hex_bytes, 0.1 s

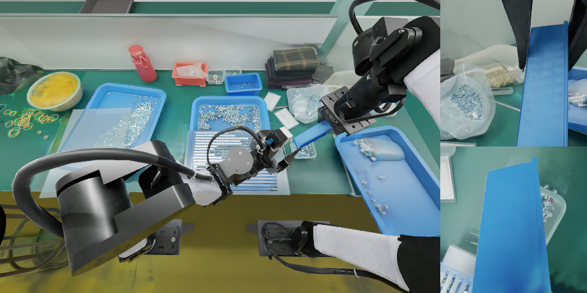R 281 373 231, 10 98 14, 43 8 -90, 29. L 185 405 201, 86 -3 52, 52 -1 -86, 68. Camera 559, 0 91 41, 100 0 0

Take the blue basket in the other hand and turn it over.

7E67DD7F97DE7E67D8FFF800800800800800800410
